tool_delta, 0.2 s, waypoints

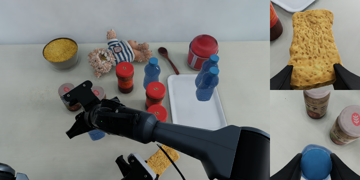R -139 545 266, -39 80 45, 75 0 66, 33. L 50 626 125, 61 58 54, 66 0 -75, 44. Camera 702, 0 84 55, 100 0 0

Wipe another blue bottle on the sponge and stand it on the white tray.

R505510460500499500467 L499499500500500500456
